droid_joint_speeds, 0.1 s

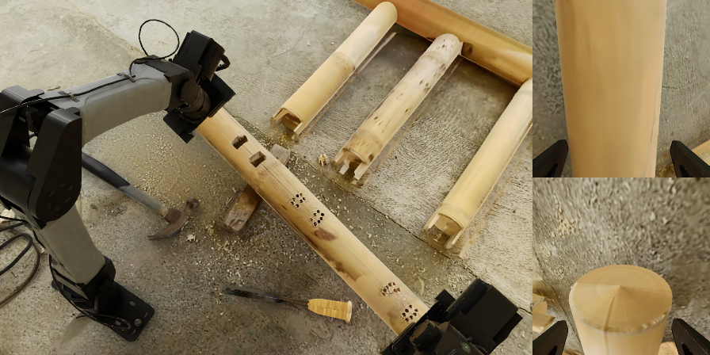R joints -15 68 42 -45 0 92, 237 -291 74, 31 -8 -95, -91 27 -32, 92. L joints 2 102 70 -34 -9 -72, 411 273 72, 39 17 -90, 90 -27 34, 92. Camera 42 -105 789, 38 23 -90, 52 -85 0

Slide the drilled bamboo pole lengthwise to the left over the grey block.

[0.01, 0.07, -0.08, 0.16, 0.00, 0.01, 0.00, -0.01, 0.07, -0.04, 0.10, 0.00, 0.00, 0.00]
